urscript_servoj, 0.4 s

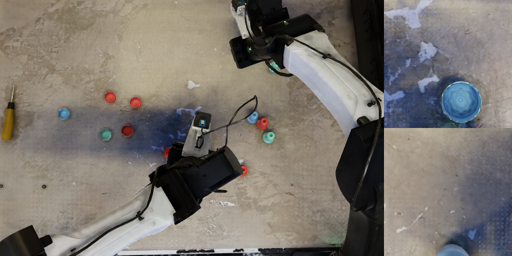R joints 19 129 102 -41 -1 0, 492 -126 38, 33 13 -93, 34 -94 -1, 16. L joints -60 106 60 -21 -24 -41, 258 -2 25, 52 -10 -85, -24 -97 -3, 49. Camera 155 11 752, 21 -1 -98, -2 -100 1
servoj([0.3377, 2.2568, 1.7881, -0.7116, -0.0151, -0.0055]) # right
rq_move(210) # right
servoj([-1.0477, 1.8553, 1.0499, -0.3694, -0.4137, -0.7175]) # left
rq_move(120) # left

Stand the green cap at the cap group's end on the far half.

servoj([0.3351, 2.1948, 1.5761, -0.5538, -0.0195, -0.0054]) # right
rq_move(250) # right
servoj([-1.0465, 1.8630, 1.0434, -0.3553, -0.3945, -0.7133]) # left
rq_move(118) # left
